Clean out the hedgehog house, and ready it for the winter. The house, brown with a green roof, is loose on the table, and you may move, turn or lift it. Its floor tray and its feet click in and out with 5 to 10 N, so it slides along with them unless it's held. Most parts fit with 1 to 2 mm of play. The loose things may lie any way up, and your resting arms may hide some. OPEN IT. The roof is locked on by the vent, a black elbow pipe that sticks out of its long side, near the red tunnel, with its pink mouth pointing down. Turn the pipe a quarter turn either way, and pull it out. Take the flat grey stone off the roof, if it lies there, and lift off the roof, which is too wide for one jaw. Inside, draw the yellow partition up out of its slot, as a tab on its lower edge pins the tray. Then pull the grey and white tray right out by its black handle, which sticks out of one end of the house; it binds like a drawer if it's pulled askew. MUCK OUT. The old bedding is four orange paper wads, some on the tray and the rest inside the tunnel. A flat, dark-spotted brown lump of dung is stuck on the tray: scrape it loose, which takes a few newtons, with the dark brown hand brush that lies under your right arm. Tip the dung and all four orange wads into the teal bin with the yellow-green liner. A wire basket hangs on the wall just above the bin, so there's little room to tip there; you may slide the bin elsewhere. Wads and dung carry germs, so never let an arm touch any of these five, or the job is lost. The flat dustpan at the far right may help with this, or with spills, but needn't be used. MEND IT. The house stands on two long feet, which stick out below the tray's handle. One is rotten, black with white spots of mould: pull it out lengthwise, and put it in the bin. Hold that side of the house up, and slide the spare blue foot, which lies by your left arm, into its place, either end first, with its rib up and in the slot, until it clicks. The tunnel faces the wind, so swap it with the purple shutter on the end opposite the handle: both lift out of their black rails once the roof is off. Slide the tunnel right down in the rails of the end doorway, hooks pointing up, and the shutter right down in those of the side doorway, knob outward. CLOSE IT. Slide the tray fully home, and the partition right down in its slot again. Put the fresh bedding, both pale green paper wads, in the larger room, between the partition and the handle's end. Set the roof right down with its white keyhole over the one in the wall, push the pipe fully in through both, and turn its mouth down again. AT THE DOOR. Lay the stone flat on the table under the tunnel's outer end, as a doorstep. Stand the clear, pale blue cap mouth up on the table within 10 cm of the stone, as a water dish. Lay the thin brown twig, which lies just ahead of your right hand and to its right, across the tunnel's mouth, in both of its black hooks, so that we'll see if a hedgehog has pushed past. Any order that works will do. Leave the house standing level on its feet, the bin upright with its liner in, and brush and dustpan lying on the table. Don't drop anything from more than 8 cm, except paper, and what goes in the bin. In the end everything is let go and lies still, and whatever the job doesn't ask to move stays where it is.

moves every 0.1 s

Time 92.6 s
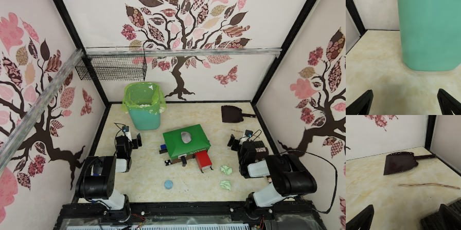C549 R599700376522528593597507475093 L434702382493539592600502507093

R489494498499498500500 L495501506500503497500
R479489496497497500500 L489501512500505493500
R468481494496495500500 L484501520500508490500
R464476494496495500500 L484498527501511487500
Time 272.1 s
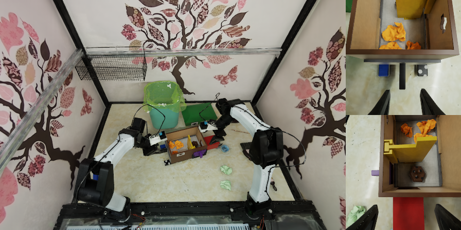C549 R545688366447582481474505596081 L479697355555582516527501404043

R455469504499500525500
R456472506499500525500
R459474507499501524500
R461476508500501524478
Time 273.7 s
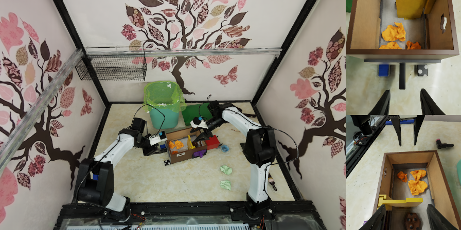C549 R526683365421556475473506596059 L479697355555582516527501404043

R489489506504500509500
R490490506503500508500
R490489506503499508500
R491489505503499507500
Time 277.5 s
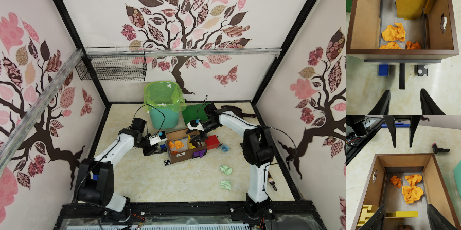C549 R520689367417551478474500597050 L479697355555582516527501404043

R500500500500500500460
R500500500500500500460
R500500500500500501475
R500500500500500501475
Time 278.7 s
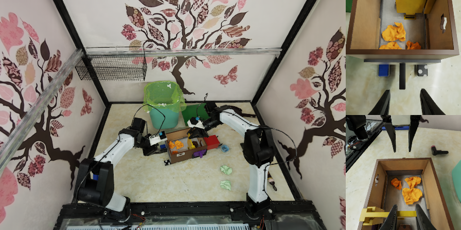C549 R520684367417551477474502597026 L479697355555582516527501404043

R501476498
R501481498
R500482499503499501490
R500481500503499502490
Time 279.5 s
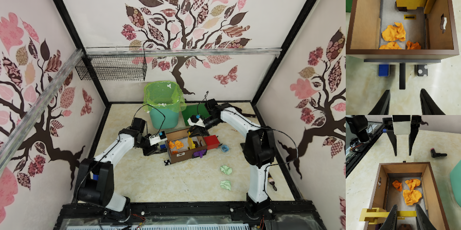C549 R520680367417552477474501597026 L479697355555582516527501404043

R500493500
R500497500
hold
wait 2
L502510502
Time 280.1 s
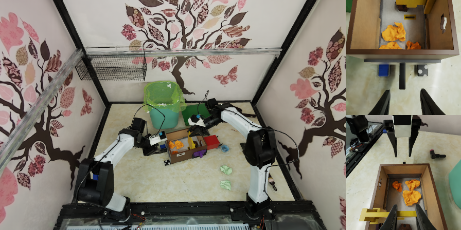C549 R520679367417551478474500597026 L479697355555582516527501404043

L505519504
L505520504
L506522503
L505517505
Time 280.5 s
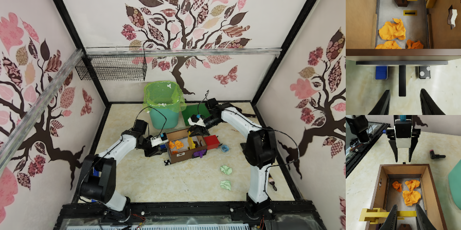C549 R520679367417551478474500597026 L480702356555582515526500404043

L505517505
L504516504
L503513503
L503511503
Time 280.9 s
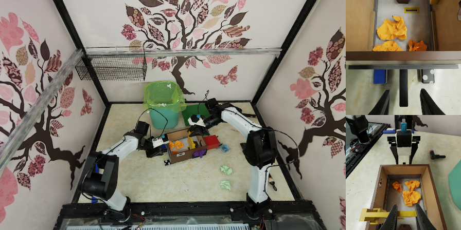C549 R520679367417551478474500597026 L481706357556582516526501403043

L503511503
L503512502
L503513501
L502512501
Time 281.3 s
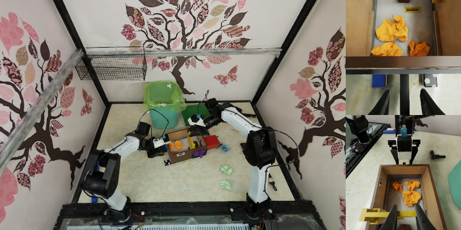C549 R520679367417551478474500597026 L483708357556581516526501403043

L501509501
L499507501
L499505500
L499505500
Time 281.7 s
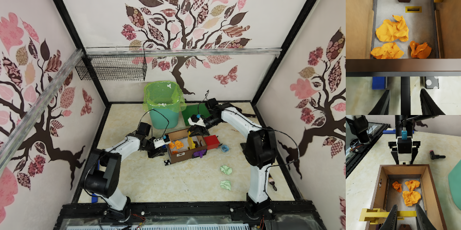C549 R520679367417551478474500597026 L483709358556581516526501403043

L499506499
L499506499
L499505499
L499503500
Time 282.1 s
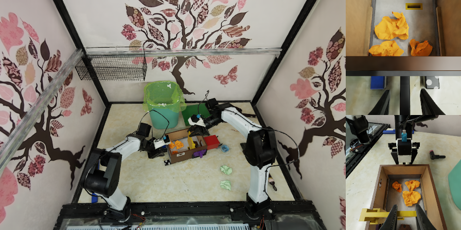C549 R520679367417551478474500597026 L483710357555582516527501404043

hold
hold
hold
hold
L500500499500500500465
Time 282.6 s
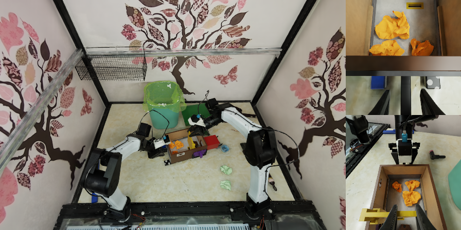C549 R520679367417551478474500597026 L483710358555582516527501404034

L500500499500500500465
L500500499500500500483
hold
hold
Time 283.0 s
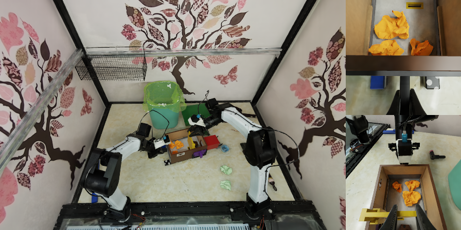C549 R520679367417551478474500597026 L483710357555582516527501404012

hold
L500500500501500500504
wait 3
R502501501500500498490 L495503498499499502500
R503503502 L491506497498498504500
R504504503500501496490 L487509495497498505500
R505506504501501495490 L484511493496497507500
R506507504501501495490 L481514491494496509500
R508508505501502494490 L477517488493496510500
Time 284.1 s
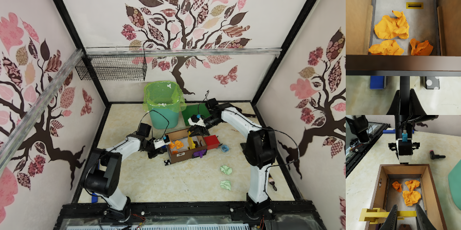C549 R521679367417551478474499597026 L483710357555582516528500404012

R506507504501501495490 L475515488494496509490
R505506503500501495490 L471513487495497508490
R503504502500501496490 L468512487495498507490
R502503502500501497490 L467510487496499506490
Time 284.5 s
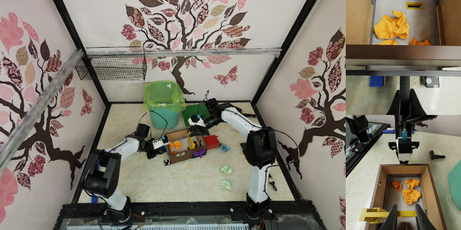C549 R520679367417551478474499596026 L481710357557581516528500404012

R502503501500500497490 L466508488497499506490
R502502501499500498490 L465507487498499506490
R501501500 L468505488498500506490
R500501500499500499490 L470504489499500505490
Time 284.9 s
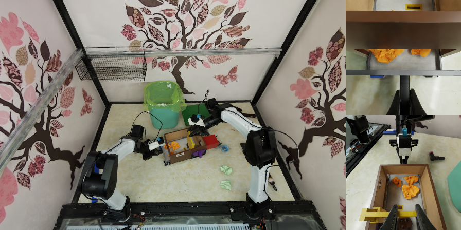C549 R520678367416550478473498596026 L476710355557580516528500404012

L466503489499501505490
L461503487499501504490
R501502500 L456502486500501504490
R501502500498500497490 L454501484500501504490
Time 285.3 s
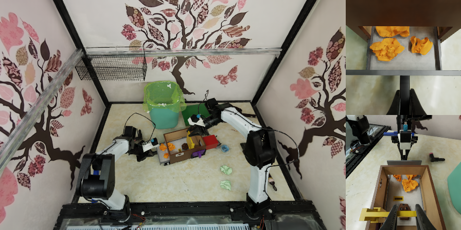C549 R519678367416549477473498596026 L467710353558579516527500404012

R502503500499501497490 L452501484500501504490
R502503501499501497490 L450500483500501505490
R502504501499501497490 L450500483500501505490
R502504501499501497490 L451500483500501505490
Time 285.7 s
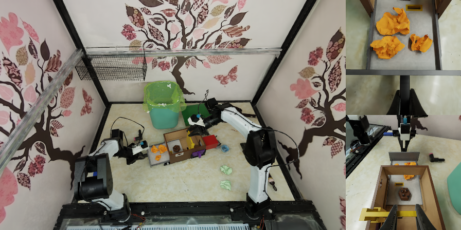C549 R519678367416549478473498596026 L454710349558580517528500404012

R502504501 L452499484500502505490
R502504500 L454498487500502505490
R502504500 L465498492500503504490
R502503500 L470498493500503504490
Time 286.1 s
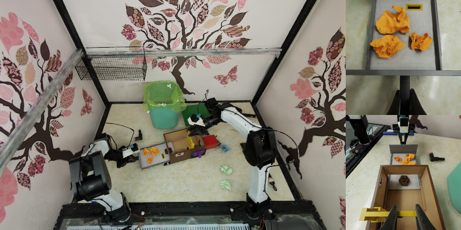C549 R519678367416550478473498596026 L443711346557580517529500404012

R502503500 L472498494500503504490
R501503500 L472498494500502504490
R501503500 L474498495500502504490
R501503500 L480498496500502503490
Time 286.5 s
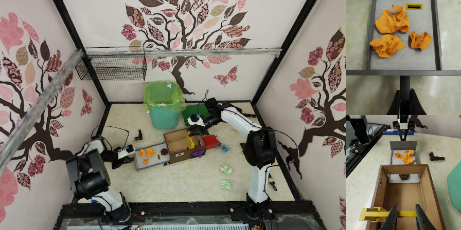C549 R520678367417550478474499596026 L437710344557580517528501404012

R501503500 L482497497500502503490
R501503500 L483498497500502503490
R501503500 L483498497500502503490
R501502500 L484498497500502503490
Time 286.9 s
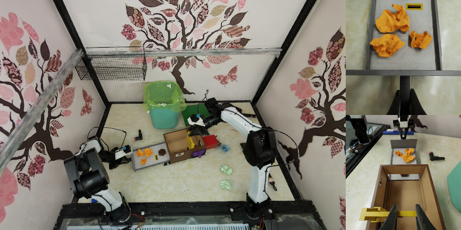C549 R520678367417551478474499596026 L434710344556581518528501404012

R501502500 L484498496
R501502500 L486498497
R501502500 L489498497
L497494498
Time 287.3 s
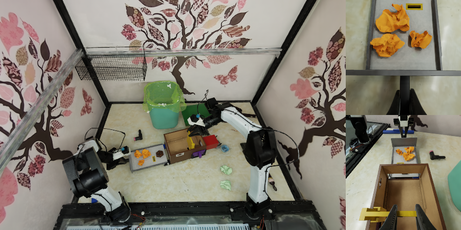C549 R520678367417551478474499597026 L430711343553583517527503404012

L498494499
L498494498
L498494498
L500495498
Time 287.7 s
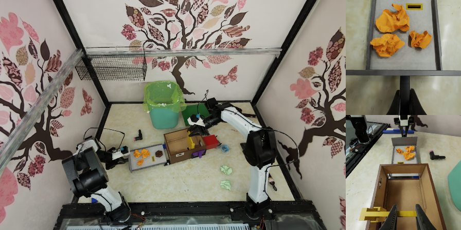C549 R520678367417551478474499597026 L429711343553583518526504404012

L502496497498500497490
L504497497498499497490
L504498498499499497490
L503498499
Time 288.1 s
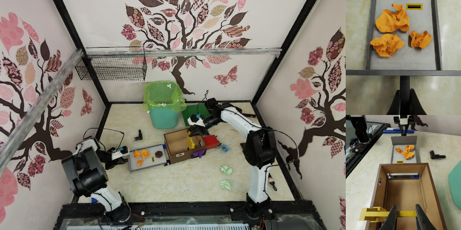C549 R520679367417551478474500597026 L429710343554583516526502403012

L503498500
L502498501
L502498501
L502498501
L502498502
L502499502
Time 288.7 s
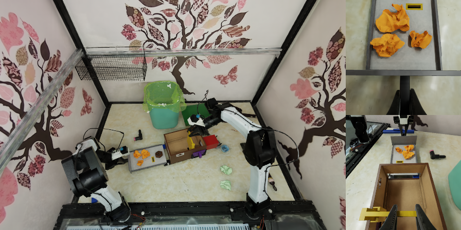C549 R520679367417551478474500597026 L429710342554583516526502403012

L502499501
hold
hold
hold
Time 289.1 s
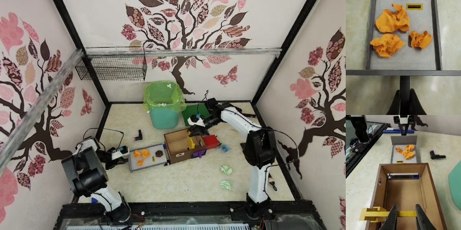C549 R520679367417551478474500597026 L429710343555582517526502404012

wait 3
R500505501501499498490 L499490499
R500511503502498496490 L499479499499500500490
R500519503502499496490 L498466499499500499490
R500527503502499496490 L497457500
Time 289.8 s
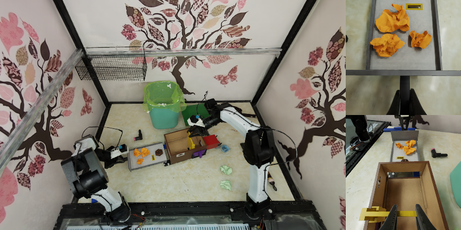C549 R520681367418552477473501596026 L429705343555582517527502404012

R500530502503499497490 L499454497498500499490
R500534502503499498490 L504454493497500498490
R499534502503500498490 L509455492497501498490
R499532503 L512456491497501498490
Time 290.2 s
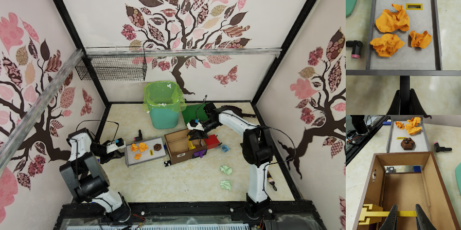C549 R521689367419554477472500596026 L429691343555582517527502404012

R499522503 L520464494498501498490
R498514503 L526471497497500498490
R499514502 L523483498497500498490
R498511501501500499490 L521489502
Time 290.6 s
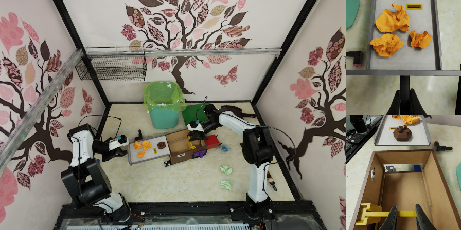C549 R521690367419553477472500596026 L435684342556581515527500404012

R497508501500500500490 L518494506
R497506500 L519495508
R497506500 L514497507
R496504500499500501490 L510500506
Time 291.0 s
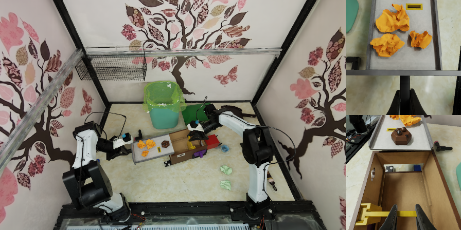C549 R521690367419553477472500596026 L440683343557581514527498404012

R496502499 L508503506
R495501499498500502490 L508504507
R495501499 L507503507503500501490
R495501499 L504504507503500501490
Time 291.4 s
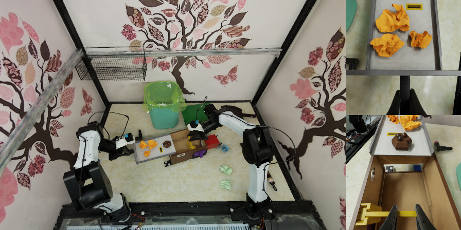C549 R521690367419553477472500596026 L442685343557581513528496404012

R495501499 L502505506503501501490
R495501500 L501507506503501501490
R496501499 L501505505503501501490
R496501500 L501503505503501501490
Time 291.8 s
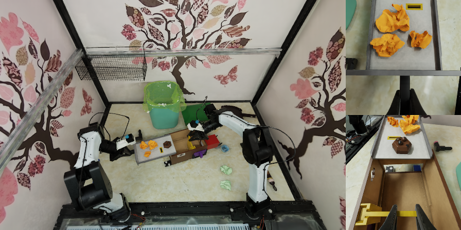C549 R521690367418553477473501596026 L443686343557581514528496404012

R497501500 L501500506503501501490
R497501500 L500500505503501502490
R497501500 L501500505503501501490
R497501499 L500500504503501501490
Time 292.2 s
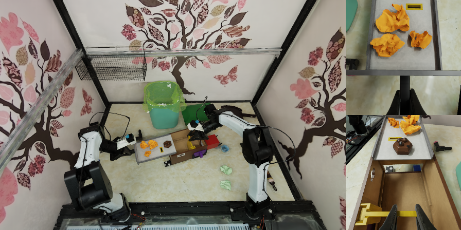C549 R521690367418552477473501596027 L443687344557581515528498404012

R497501500 L500499502
R497501500
R497501499
R497501499
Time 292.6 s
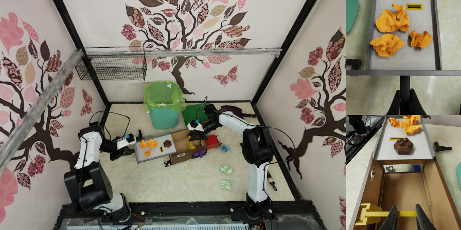C549 R521690367418552477473501596027 L443686345556581516528500404012

R497501500
R497501499
R497501499500500502531
R497501499500500502531
R497500499500500501526
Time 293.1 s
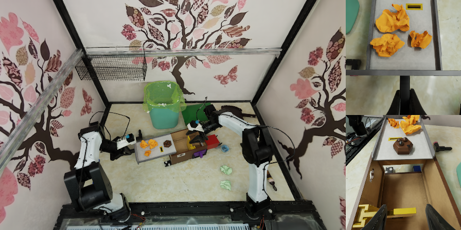C549 R520691367417551476474502596056 L443686345556581516528500404012

R499497500
R499497499
R500498500
R503486501
R505474501
